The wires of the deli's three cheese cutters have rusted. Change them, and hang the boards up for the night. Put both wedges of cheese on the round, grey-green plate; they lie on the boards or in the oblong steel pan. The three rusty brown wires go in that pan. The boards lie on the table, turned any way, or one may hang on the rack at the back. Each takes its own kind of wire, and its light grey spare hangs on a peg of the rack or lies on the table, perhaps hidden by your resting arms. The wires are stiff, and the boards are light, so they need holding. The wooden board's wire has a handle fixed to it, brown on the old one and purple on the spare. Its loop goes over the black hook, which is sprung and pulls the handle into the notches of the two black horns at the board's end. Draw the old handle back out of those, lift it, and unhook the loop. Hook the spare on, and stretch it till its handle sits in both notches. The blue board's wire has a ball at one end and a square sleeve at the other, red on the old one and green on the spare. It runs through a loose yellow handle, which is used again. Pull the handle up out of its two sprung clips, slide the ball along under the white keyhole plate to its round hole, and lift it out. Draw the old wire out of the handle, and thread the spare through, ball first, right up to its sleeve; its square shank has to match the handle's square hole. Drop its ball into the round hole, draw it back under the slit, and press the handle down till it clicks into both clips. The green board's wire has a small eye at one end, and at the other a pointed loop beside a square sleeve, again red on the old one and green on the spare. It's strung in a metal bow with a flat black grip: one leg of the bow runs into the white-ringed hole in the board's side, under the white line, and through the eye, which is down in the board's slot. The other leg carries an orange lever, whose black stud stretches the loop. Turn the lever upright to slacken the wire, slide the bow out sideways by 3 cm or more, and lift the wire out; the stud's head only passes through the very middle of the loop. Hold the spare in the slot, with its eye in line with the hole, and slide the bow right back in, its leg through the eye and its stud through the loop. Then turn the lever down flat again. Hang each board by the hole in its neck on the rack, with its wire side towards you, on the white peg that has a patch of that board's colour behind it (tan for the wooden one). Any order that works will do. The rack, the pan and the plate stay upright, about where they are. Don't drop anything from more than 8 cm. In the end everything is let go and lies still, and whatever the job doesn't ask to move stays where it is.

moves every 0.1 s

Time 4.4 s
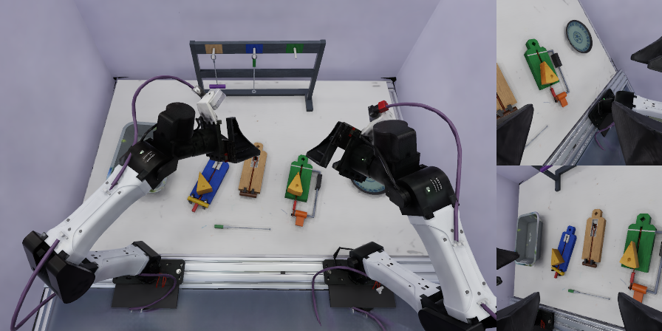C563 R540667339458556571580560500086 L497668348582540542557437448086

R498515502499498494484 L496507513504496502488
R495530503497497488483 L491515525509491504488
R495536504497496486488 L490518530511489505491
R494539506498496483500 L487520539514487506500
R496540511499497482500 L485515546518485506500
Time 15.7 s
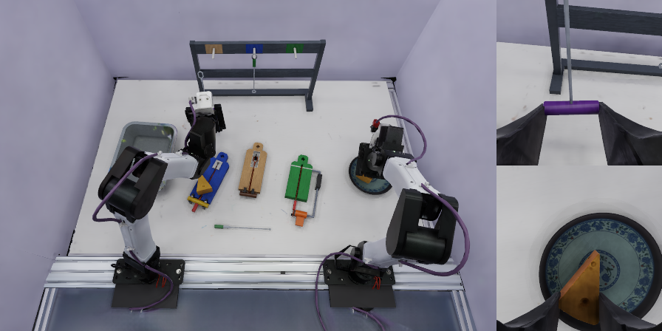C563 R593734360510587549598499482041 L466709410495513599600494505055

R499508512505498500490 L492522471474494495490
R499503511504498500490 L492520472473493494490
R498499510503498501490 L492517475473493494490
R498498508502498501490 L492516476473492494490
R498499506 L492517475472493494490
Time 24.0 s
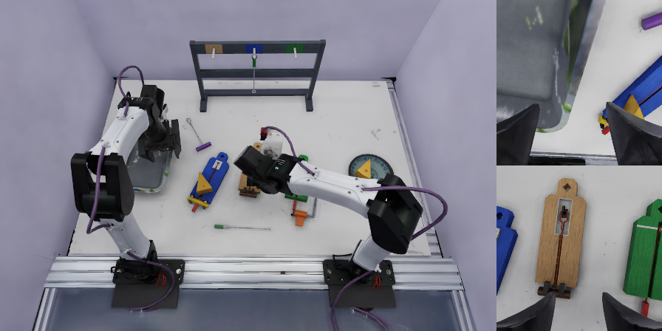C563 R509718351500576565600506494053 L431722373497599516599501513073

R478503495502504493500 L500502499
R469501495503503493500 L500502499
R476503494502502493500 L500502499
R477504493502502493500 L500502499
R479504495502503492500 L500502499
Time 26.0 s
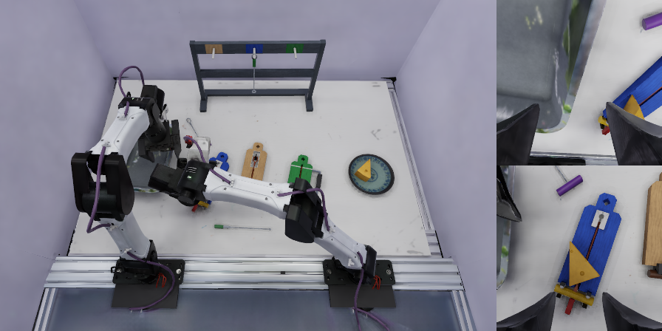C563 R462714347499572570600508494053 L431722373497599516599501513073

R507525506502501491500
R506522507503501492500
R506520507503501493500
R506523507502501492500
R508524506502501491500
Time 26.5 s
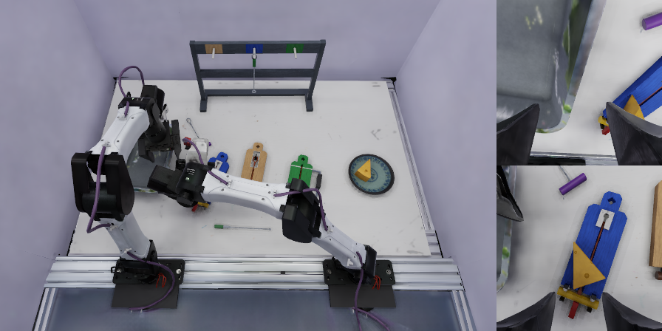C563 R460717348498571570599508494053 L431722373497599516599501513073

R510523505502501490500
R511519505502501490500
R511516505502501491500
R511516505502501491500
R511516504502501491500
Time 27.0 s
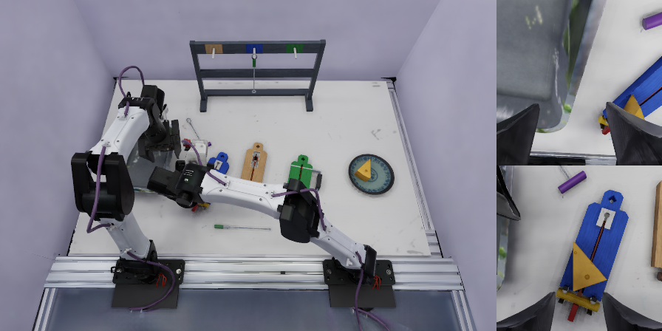C563 R460719348500571570600507494053 L431722373497599515599501513073

R511515504502501491500
R510510503501500493500
R508504502501500495500
R506500501
R503498500
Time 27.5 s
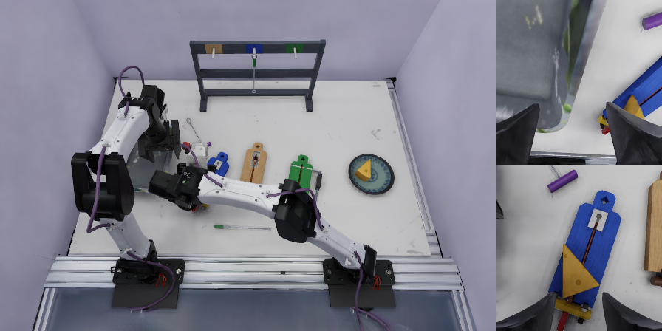C563 R462723349505570571600500493053 L431722373497599515599501513073

R502498500
R501498499
hold
R499498500
R498496500
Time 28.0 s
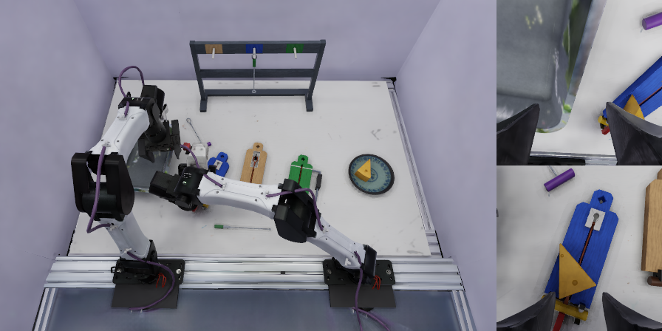C563 R463723349506570571600498494053 L431722373497599515599501513073

R498496500
R498496500
R498496500
R498496500
R498496500500500501517
R498496500500500501517
R498496500500500501513
R498496500
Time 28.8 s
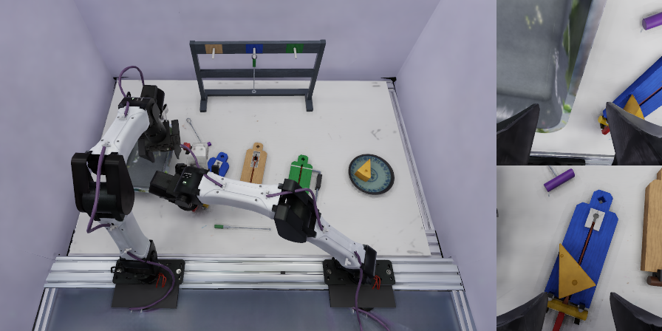C563 R463723349506570571600498494069 L431722373497599515599501513073

R498497500
hold
hold
R499509503
R499516506499501501500
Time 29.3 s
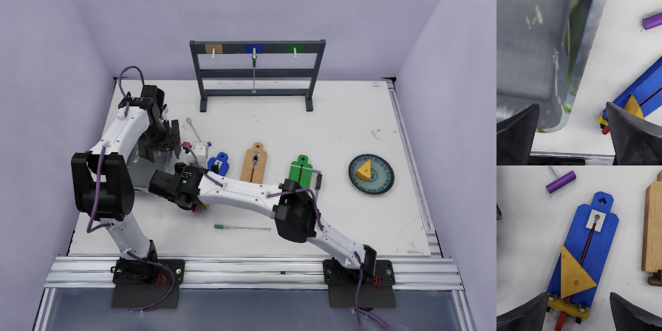C563 R462722349505570571600499493069 L431722373497599515599501513073

R499522508
R500524507499502500500
R501525505
R499524503
R499527501
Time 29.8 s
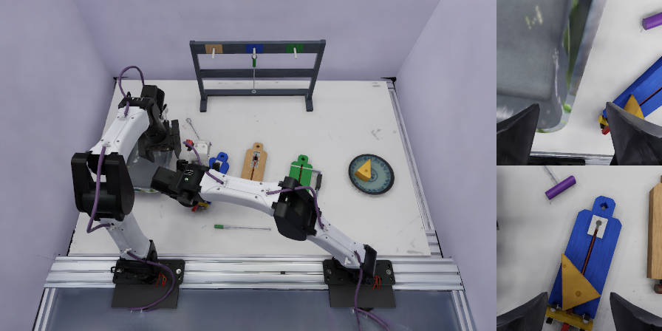C563 R462724352505569572600502491069 L431722373497599515599501513073

R500528502
R501529502498499497500
R501530503498499497500
R502530501498499497500
R501527500498499497500
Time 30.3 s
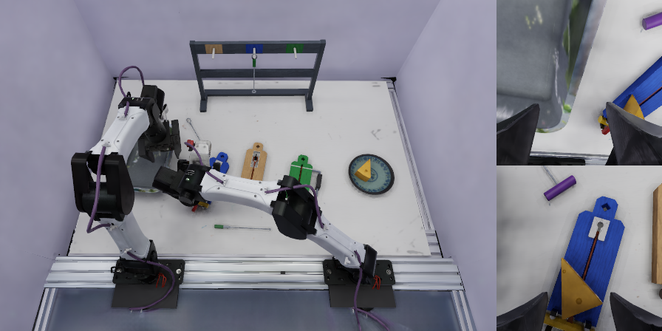C563 R462727354505569572600502491069 L431722373497599515599501513073

R501525498498499497500
R500522498498499497500
R501522498498499497500
R502522497498499497500
R502521497498499497500
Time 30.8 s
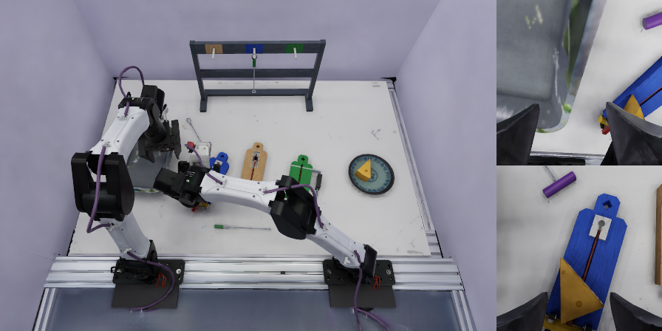C563 R463730354505569572600501491069 L431722373497599515599501513073

R501515498498499497500
R499506499
R498500499
R498495500
R498494500
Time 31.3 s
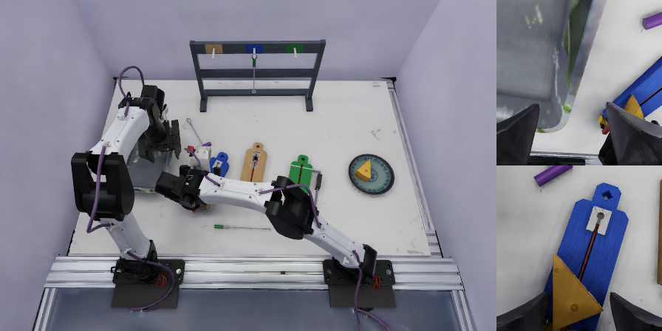C563 R463735353507570571600498492069 L431722373497599515599501513073

R498494500
R498494500
R498494501
R498494501
R499494501
R500496500
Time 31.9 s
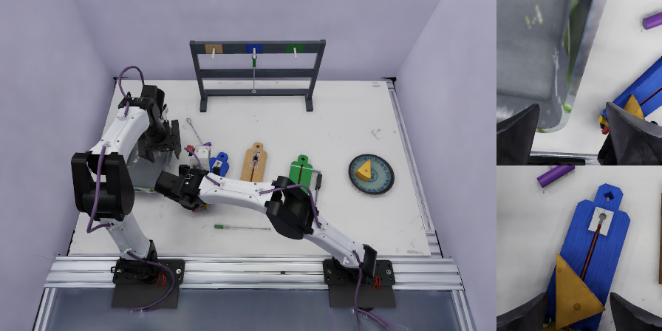C563 R463734353506570571600499492069 L431722373497599515599501513073

R501497500
R501497500
R501497500500500501460
R501497500500501501460
R501497500500500501460
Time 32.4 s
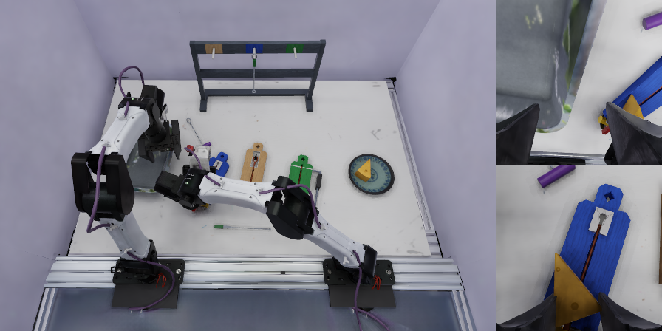C563 R462734353506570571600499492044 L431722373497599515599501513073

R501498500500501500460
R501498500500500500460
R501498500500500500460
R501483500
R502468500
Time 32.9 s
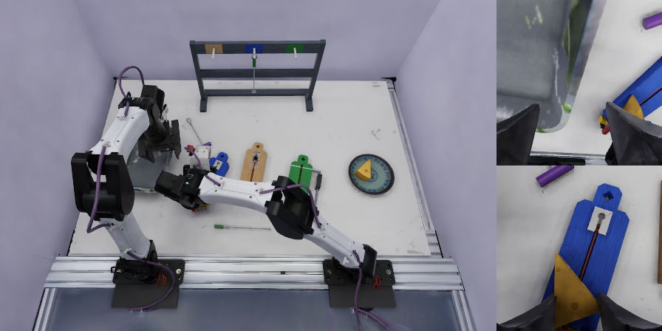C563 R463733353507570571600498492044 L431722373497599515599501513073

R503461500
R515460502501501502490
R530467502500502500490
R539475502
R542484504500503499490 L512500494505502500500
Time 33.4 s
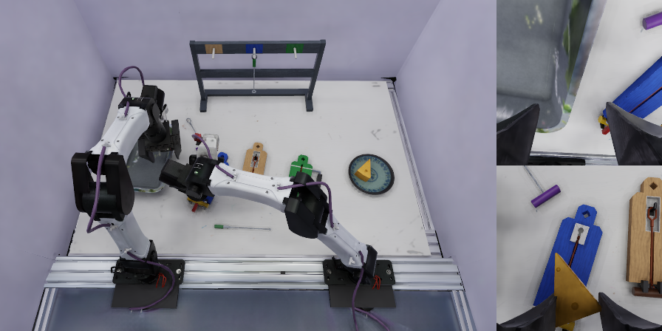C563 R471719354507570571599500490044 L431723372497599515599501513073

R543494504 L524500488509504500500
R543500503500502499490 L535498484514505500500
R541501504 L543488490521506499500
R538499506501502502490 L542484498525505499500
R538499506 L539486500525504499500
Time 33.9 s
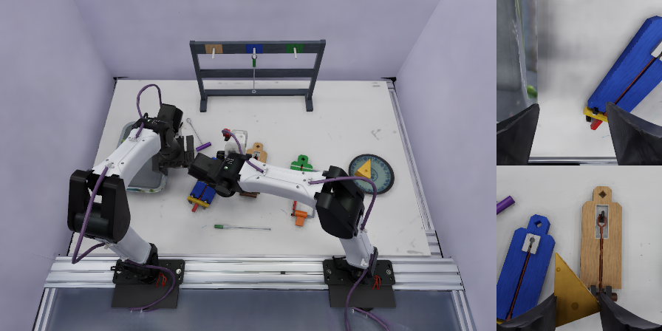C563 R491717354512571570599498486044 L443725361500597524600499504073

R538500506501502502490 L539489500524503500500
R539502505 L539490499524503500500
R539503505501501501490 L540489499524502499500
R540504505500501500490 L539487500525502498500
R539504506 L539486501525501497500
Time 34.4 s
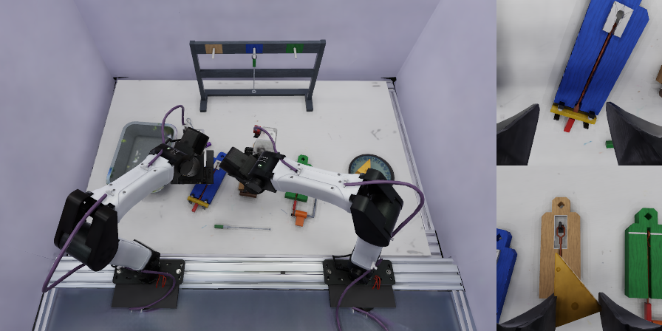C563 R508716355514570570598499481044 L456726354502592540600499495073

R539505506500501500490 L540486500525501497500
R540506505 L541485499525500497500
R540507505500500499490 L541484499525500496500
R539506505500500499490 L541484499525500495500
R539507506 L540483499525499495500
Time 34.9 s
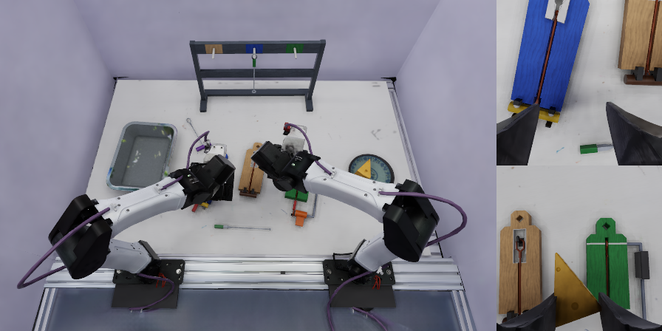C563 R528715356517570569597500476044 L472727346508581558599501485073

R539508506500500500490 L540482498525499494500
R540508506 L541482497524499494500
R524507505 L529485503519497495500
R523507505500498499490 L528488502518497496500
R524509506 L530489500519498496500
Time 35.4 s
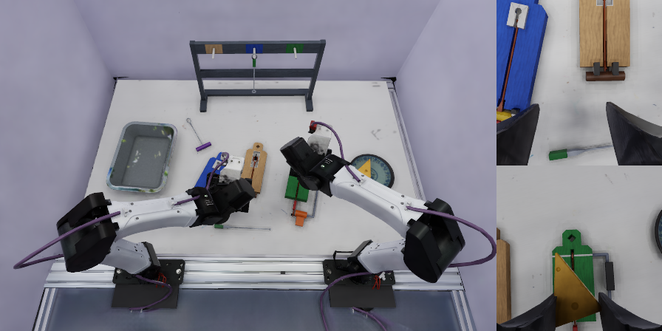C563 R543715356519570569596500473044 L484725341513569571598502480073

R534512505499499499490 L537489495521500496500
R527509505 L531489497517500495500
R524507506 L521496508514498495500
R524508507500497500490 L514503517511496494500
R534511507 L513511520510496495500
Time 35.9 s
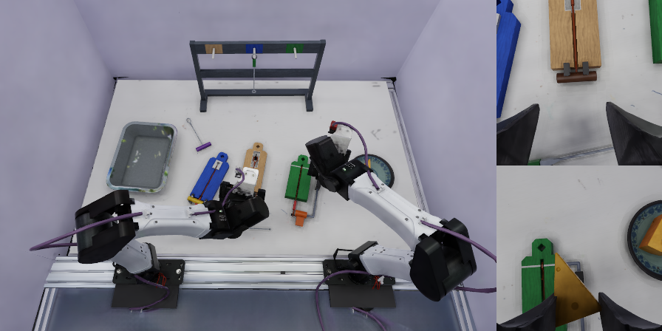C563 R558716357522570568595500470044 L493729339517560578597503476073

R526509507 L510507517509497496500
R523507508500497499490 L508497515508498496500
R523508509500496499490 L507487512508498495500
R532511509499497500490 L506485511507498496500
R525509507 L503487510507498497500
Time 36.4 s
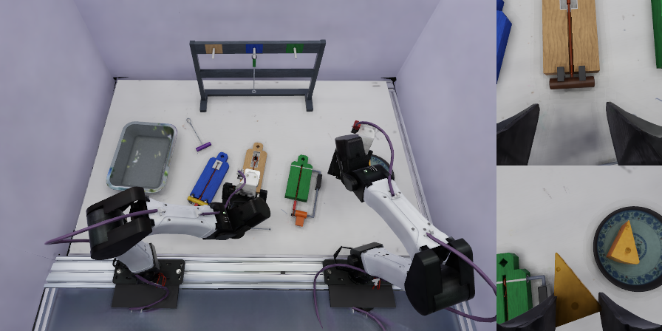C563 R571717357525570567594499466044 L495732340518559579597502476073

R523508509500496500490 L502488509506498498500
R524509510501495500490 L501489508505498498500
R533511511501496500490 L500492505504498499500
R525509509501497500490 L500494503
R522507511502495500490 L501496501
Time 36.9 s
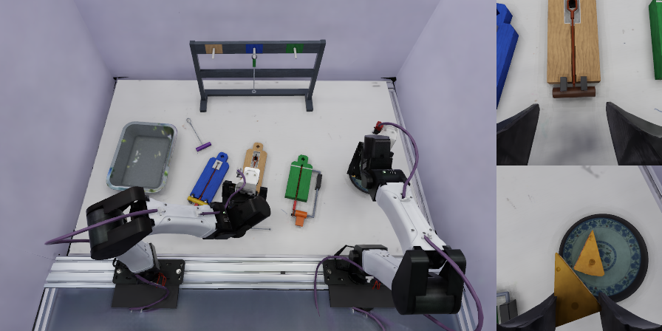C563 R587719357528571565592498462044 L495730343517554583598502479073

R524508513502495500490 L502497500
R534511513502496501490 L502498499
R526511512501497500490 L502499499
R524514513500495500490 L502499499
R525515513501494500490 L502499499
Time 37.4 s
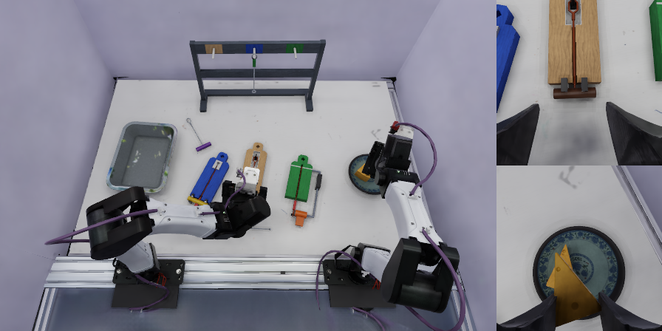C563 R599721357529571564592499460044 L495730343516554583598502479073

R531516514501495501490 L502499499
R526513512501496500490 L502499499
R512519513502494500490 L502499499
R502521514503493500490 L502499499
R501524513503495500490 L502499499
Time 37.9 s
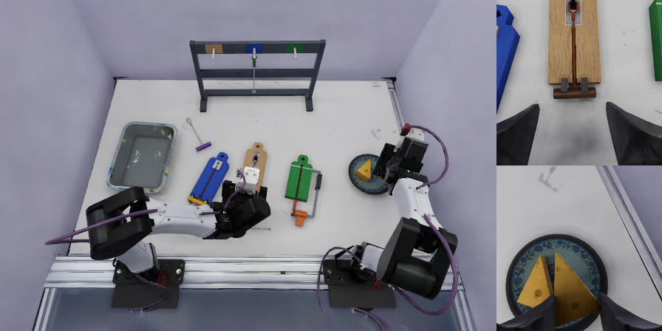C563 R607726358529571564592498460044 L495730343517553583598502479073

R502525511502496501490
R503520511503497500490
R502514511503497500490
R500513510503497500490
R499513509503497500490
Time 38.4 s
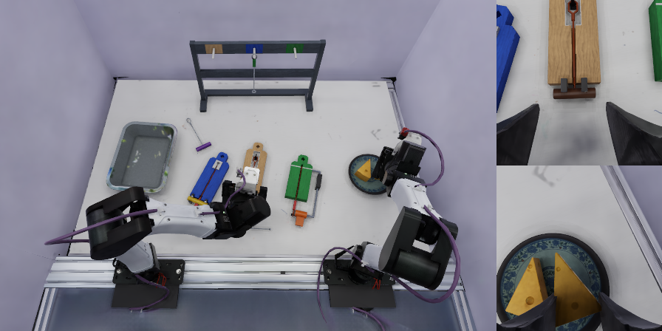C563 R608731359529571564592499460044 L495729343517553583598502479073

R499516508502497500490
R498518507501497501490
R499516507501497501490
R499512507502497501490
R498509506502497500490
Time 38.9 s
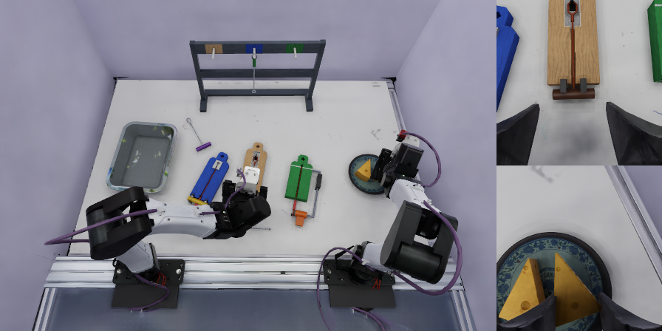C563 R608734359529571564592499461044 L495729343517553583598502479073

R498508506502497500490
R498508506
R498507506
R498506505
R498504504
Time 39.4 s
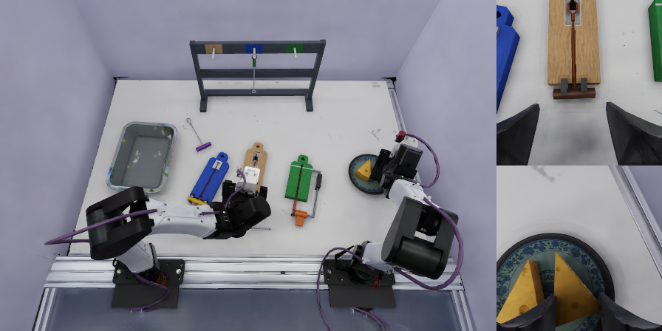C563 R608736360527570565593499462044 L495729343517553583598502479073

R499501503
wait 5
R499501499
hold
hold
hold
hold
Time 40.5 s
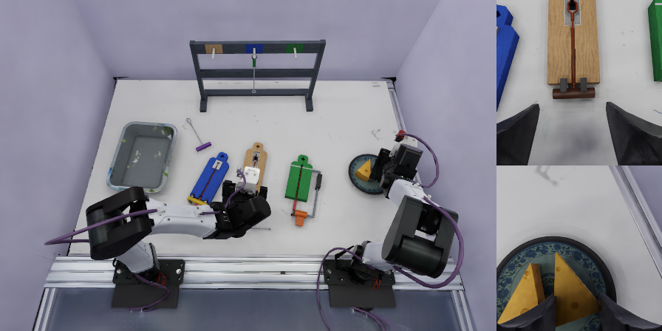C563 R608735361527569567593499463044 L495729343517554583598502479073

R500501498499501500514
R500501498499501500509
R500501498499501500509
hold
hold
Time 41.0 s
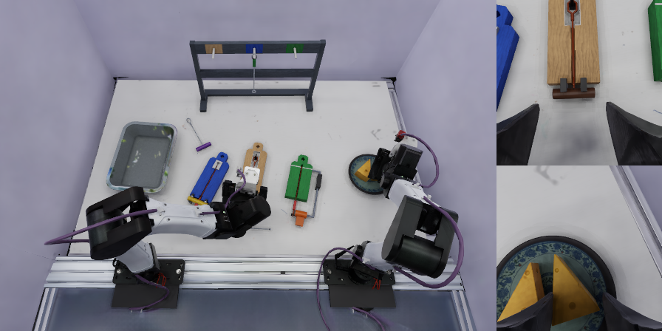C563 R608736361527570567593499463053 L495729343517554583598502479073

hold
R496486494 L501508505
R492473489499500501500 L503515510
R490464488 L504520512499500500500
R479465495498500501500 L503526513
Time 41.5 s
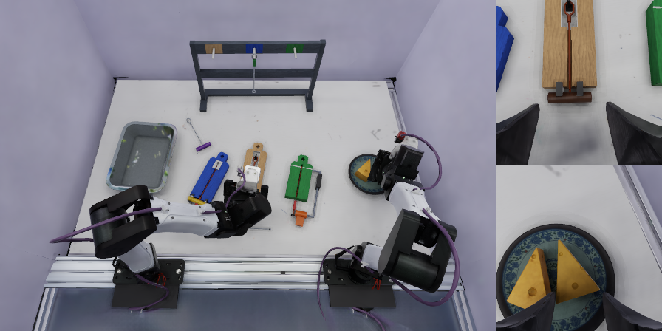C563 R606731357526571565593500464053 L497731344517554582598500480073

R467474503495499502500 L501527513
R457486504491499503500 L501525512
R469492501492501502500 L500520509
R473495501492504502500 L498515506
R472496502491505502500 L496512503500501503500
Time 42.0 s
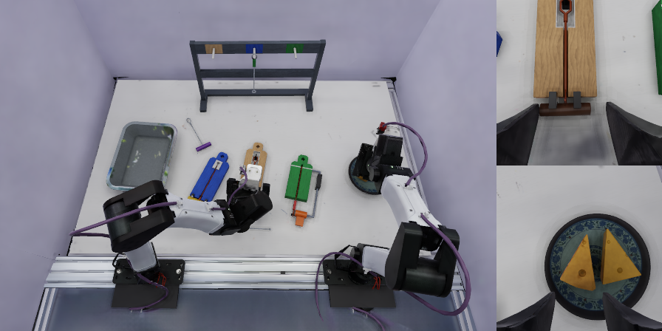C563 R591727358520578560595499469053 L499736348518554582598498480073

R465495506491504502500 L495511502500501503500
R470493507494502502500 L493512501500501504500
R472493506494504502500 L493512501500501504500
R470494505492504501500 L493512500500501504500
R463493508491503501500 L495509500499501503500
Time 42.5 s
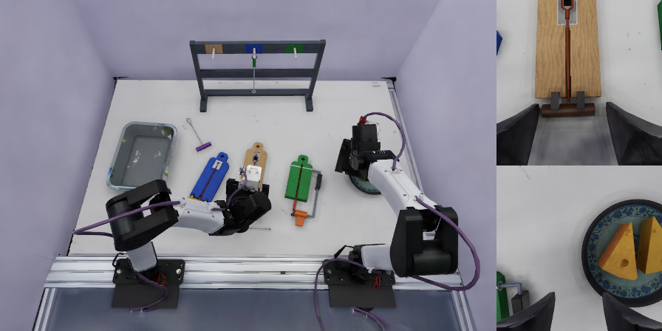C563 R576728360516585551596499472053 L497738348517554582598501479073

R468493507493502501500 L497504500
R470494505493504501500
R470495504492504501500
R462494507491503501500
R468495505493502501500
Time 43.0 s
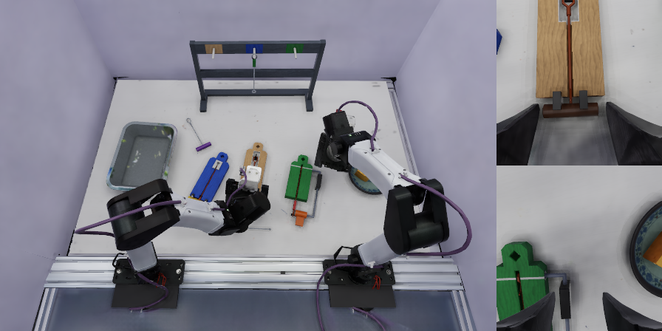C563 R561727364511590542597499475053 L497739348518555582598501478073

R469495504493503501500
R469495503492503501500
R461494506491502502500
R468495504492501501500
R468496501491501502500
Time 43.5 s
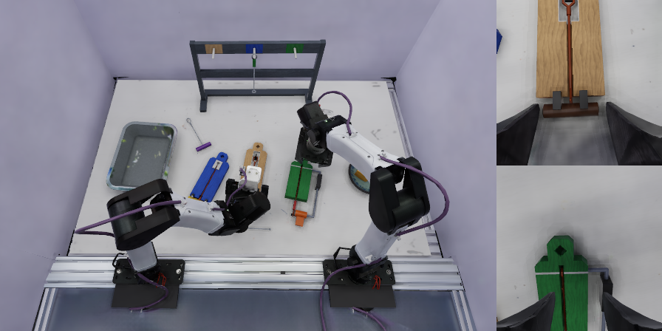C563 R548727367509594534597499476053 L497739348518555582598501478073

R466496500490501502500
R457495502489501503500
R463496500491500503500
R464496497489500503500
R465496497488501503500
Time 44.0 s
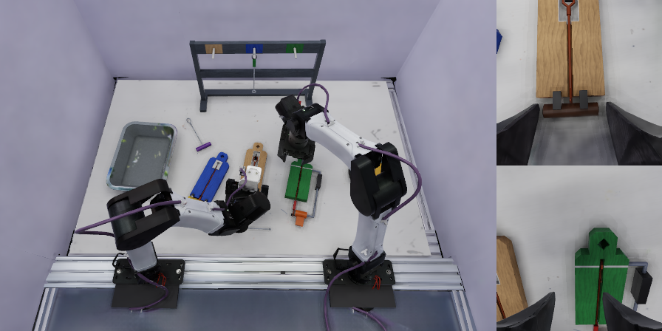C563 R533727369506597524597499478053 L497739348518555582598501478073

R457494500488500503500
R464496497490500503500
R465497493488499502500
R466496493487500502500
R459495498486500503500
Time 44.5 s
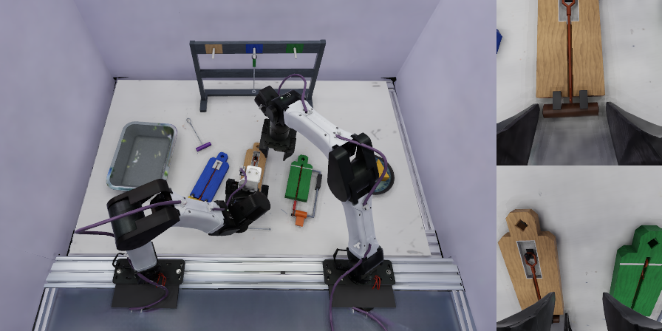C563 R518727374501599515598502480053 L497739348518555582598501478073

R467497494488500502500
R472501489488499501500
R479504486488500500500
R478504491489500501500
R480505492490500501500
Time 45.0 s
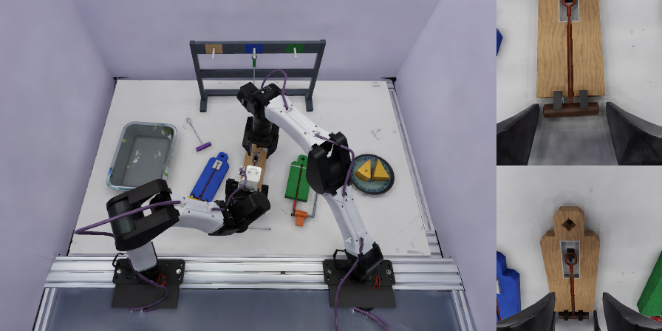C563 R505729376497600507598504481053 L497739348518555582598501478073

R488507490491500500500
R496507489493500499500
R501506489495501499500
R501506492496501499500
R501508492497501499500
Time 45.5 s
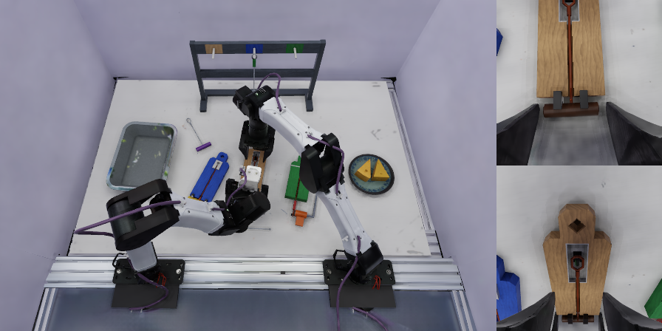C563 R504733374498600502598502482053 L497739348517555582598501478073

R499506495
R499508495
R498503496
R498500497
R498498496
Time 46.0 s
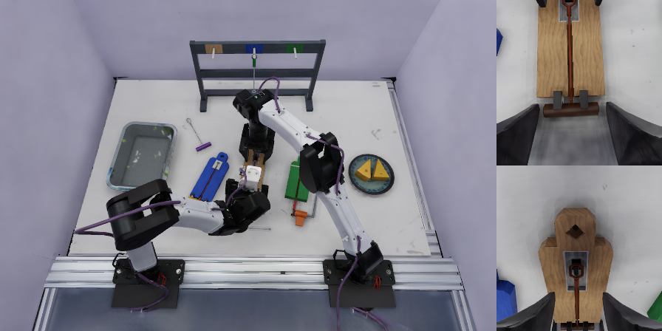C563 R504736374499600501598502482053 L497739348517555582598501478073

R498496496
R499495495
R499495495
R499495495
R500495496
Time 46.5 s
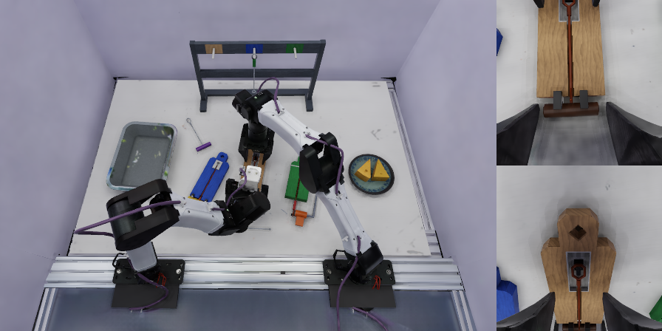C563 R503736374498600502598502481053 L497739348517555582598501478073

R501495496
R502496497
R502496498
R501495499
R500495501
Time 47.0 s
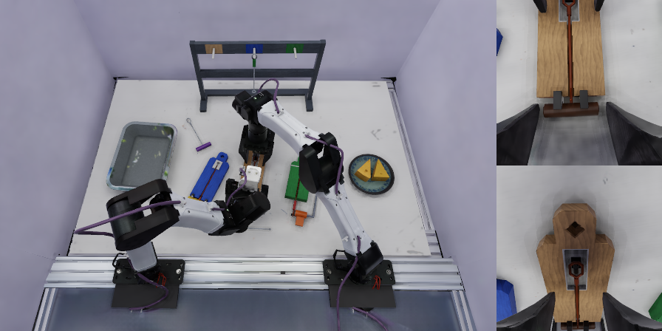C563 R504737373499600500598501481053 L497739348517555582598501478073

R500495502
R499495502
R499496502
R499497502
R499499502
